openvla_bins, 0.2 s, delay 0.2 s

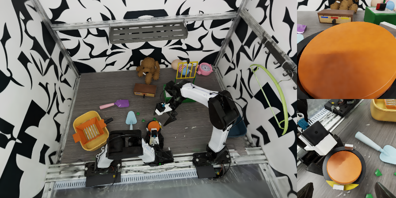R 66 113 878, -62 75 25, -62 -66 42, 81. L 32 211 945, -1 -65 76, 100 -3 -1, 62. Camera 940, -2 -56 -83

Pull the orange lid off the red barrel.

128 128 128 128 128 128 243 128 128 128 128 128 128 62
